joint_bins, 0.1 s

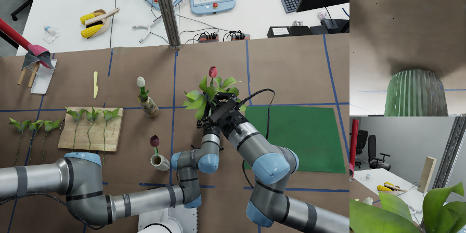R joints 28 -84 131 -41 63 18, 473 -189 427, 81 49 -32, 58 -78 25, 4. L joints -13 -170 -25 -139 -41 112, 539 -216 65, 86 -9 -50, 10 100 -1, 72. Camera 166 -193 1093, 33 15 -93, 3 -99 -15

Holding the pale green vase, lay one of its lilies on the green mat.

128 125 135 117 133 135 0 128 128 128 128 128 128 91
